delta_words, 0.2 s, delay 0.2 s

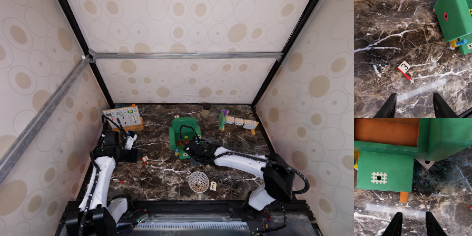R 121 803 367, -2 91 42, 98 -6 17, 31. L -211 744 360, 37 83 41, 93 -29 -25, 51. Camera 884, 0 77 64, 100 -1 0

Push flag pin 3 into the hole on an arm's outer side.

R right 122 up 4 tipnear 6 ccw 17 tipright 23 open 1 L right 7 down 40 away 10 tipnear 32 ccw 19 tipright 2 open 1
